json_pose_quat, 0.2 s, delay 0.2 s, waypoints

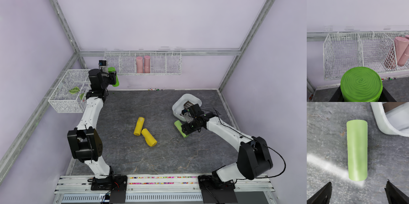R 300 -175 102, 29 16 -94, 47 -88 -1, 75. L 552 315 370, 98 -15 -15, -14 -99 4, 44. Camera -118 58 896, 63 -1 -78, -1 -100 0
{"right": {"position": [0.300, -0.175, 0.102], "rotation": [0.043, -0.957, -0.236, -0.161], "gripper": 0.075}, "left": {"position": [0.552, 0.315, 0.370], "rotation": [0.061, 0.758, -0.040, 0.649], "gripper": 0.044}}

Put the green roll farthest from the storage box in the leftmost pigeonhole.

{"right": {"rotation": [0.040, -0.957, -0.236, -0.163], "gripper": 0.076}, "left": {"position": [0.559, 0.329, 0.412], "rotation": [0.042, 0.710, -0.036, 0.702], "gripper": 0.000}}
